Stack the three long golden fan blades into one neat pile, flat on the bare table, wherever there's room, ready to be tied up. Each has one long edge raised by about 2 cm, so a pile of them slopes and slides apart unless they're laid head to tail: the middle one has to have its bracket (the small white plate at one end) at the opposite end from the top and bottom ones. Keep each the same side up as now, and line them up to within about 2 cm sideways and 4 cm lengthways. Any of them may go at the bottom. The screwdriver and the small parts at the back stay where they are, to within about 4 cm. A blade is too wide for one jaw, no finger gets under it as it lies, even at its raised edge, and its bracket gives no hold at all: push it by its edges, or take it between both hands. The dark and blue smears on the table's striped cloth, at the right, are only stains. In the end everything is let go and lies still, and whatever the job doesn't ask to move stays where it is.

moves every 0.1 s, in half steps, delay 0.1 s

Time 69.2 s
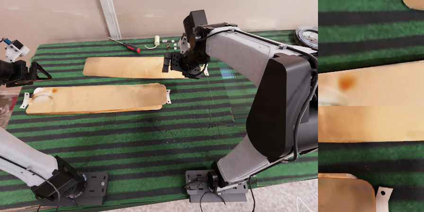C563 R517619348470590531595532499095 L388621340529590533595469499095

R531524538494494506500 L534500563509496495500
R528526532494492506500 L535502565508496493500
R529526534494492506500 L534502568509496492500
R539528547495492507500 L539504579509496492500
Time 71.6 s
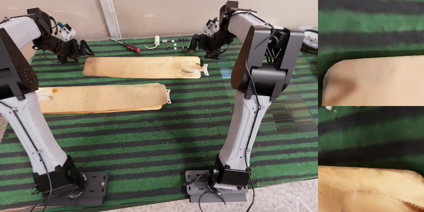C563 R546629385465587535592539498095 L416633382536585538592460501095

R497532495492496507500 L503498517508500498500
R497530495494496506500 L500496516508500498500
R496530493494494506500 L500494516508502498500
R495530491492494507500 L501496513508502498500
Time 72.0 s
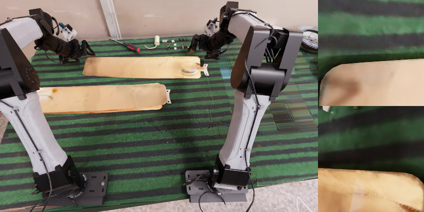C563 R547630385464587535592539498095 L417634383536585538592460501095

R496528493494496506500 L501496513508502498500
R496516493496498505500 L501498509
R498504497 L500500507
hold
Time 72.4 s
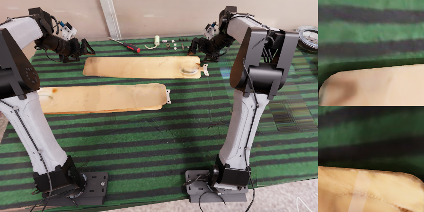C563 R546634385462587532591541498095 L417633385537583541591459500095

hold
hold
hold
hold
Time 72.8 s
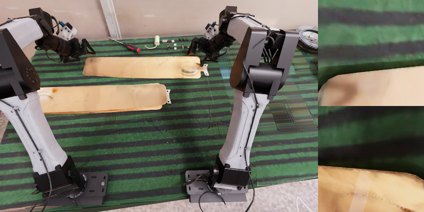C563 R546634385461586532591542499095 L417633385538583541591459499095

hold
hold
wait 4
R500508500 L502514499
R497516499 L503524498
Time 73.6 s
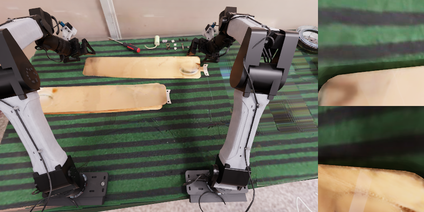C563 R546634384461587531591542498095 L417633385538583541591459499095

R498522501 L504534495
R499516505 L503536494
R499514510 L502532496
R497516511 L503528498
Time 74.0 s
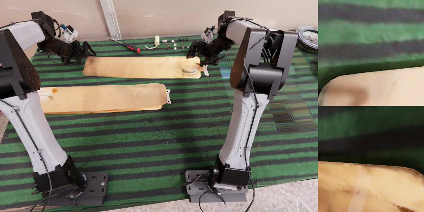C563 R546637383461587530591542498095 L417636385538583541591459499095

R496520509 L503526498
R497516506 L504522495
R496520505 L505522497
R494522506 L507524496
